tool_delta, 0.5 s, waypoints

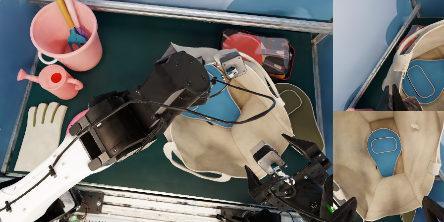R 216 448 19, -20 71 68, 69 -39 61, 97. L 70 402 208, 48 47 74, 48 56 -67, 7. Camera 803, 1 97 25, 100 -1 0

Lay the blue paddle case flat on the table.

R502503511499498499501 L498502505501498500493
